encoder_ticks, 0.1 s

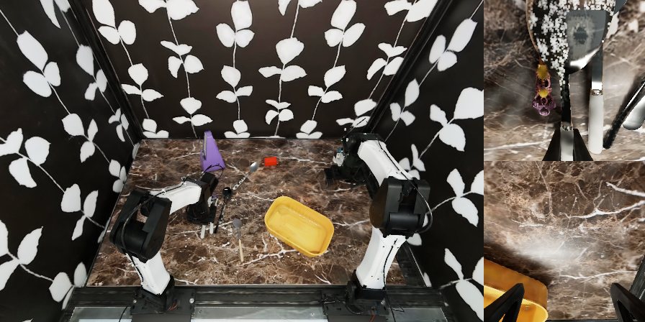R joints -3 114 99 -76 0 -3, 380 -325 124, -1 0 -100, -2 -100 0, 92. L joints -21 101 57 -48 -1 -16, 266 204 20, -3 1 -100, -9 -100 0, 12. Camera -117 60 877, 63 0 -77, 0 -100 1
2010,3345,3179,1189,2047,2018,92,1812,3195,2699,1507,2038,1865,12

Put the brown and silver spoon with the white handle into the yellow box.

2010,3345,3179,1189,2047,2018,92,1806,3123,2818,1329,2041,1851,6
